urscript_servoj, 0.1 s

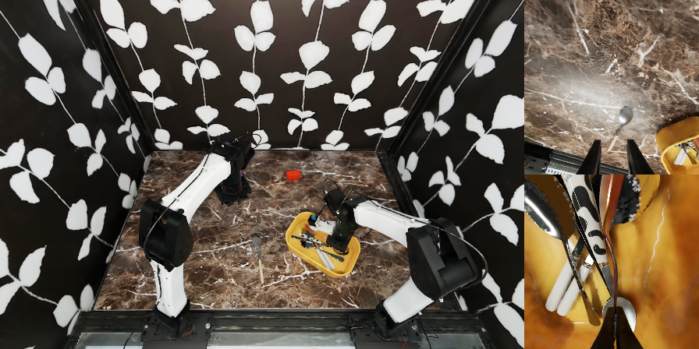R joints 22 94 55 -51 0 -35, 248 -204 42, -1 -1 -100, 84 -55 0, 2. L joints -26 110 104 -82 -1 -53, 334 147 172, 3 -1 -100, 46 -89 2, 25. Camera -117 60 877, 63 0 -77, 0 -100 1
servoj([0.3808, 1.6404, 0.9595, -0.8871, 0.0075, -0.6120]) # right
rq_move(250) # right
servoj([-0.4507, 1.9166, 1.8231, -1.4394, -0.0215, -0.9326]) # left
rq_move(186) # left

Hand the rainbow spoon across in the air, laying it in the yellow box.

rq_move(189) # right
rq_move(182) # left
